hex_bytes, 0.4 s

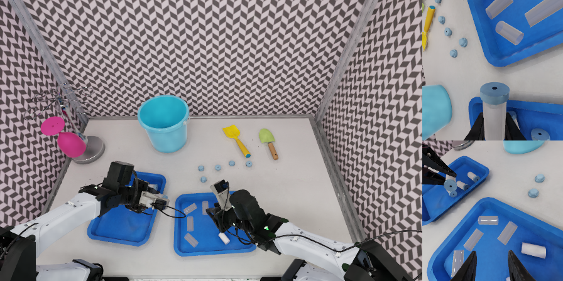R -4 774 344, -65 57 50, 72 26 65, 36. L -207 791 402, 51 77 38, -25 56 -79, 22. Camera 881, -1 77 64, 100 1 0

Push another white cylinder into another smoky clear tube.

64A7CF6DE7591DA837A045AB9D169C42F5F4563D02
